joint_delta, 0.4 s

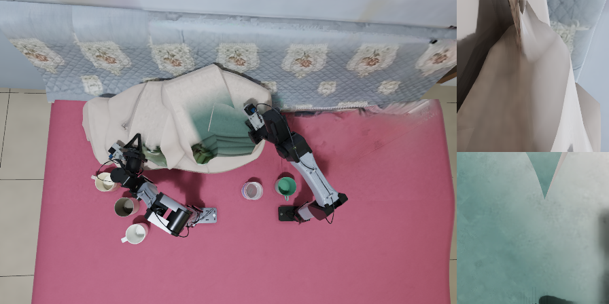R joints 36 102 111 -55 -8 -6, 373 42 284, 47 50 -72, 70 -71 -3, 0. L joints 57 96 39 49 69 -91, 330 469 182, 98 -21 -5, 9 15 99, 64. Camera 117 200 1220, 15 -9 -98, -1 -100 9

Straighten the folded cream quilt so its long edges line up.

R494514485484531503500 L528473520452487514461
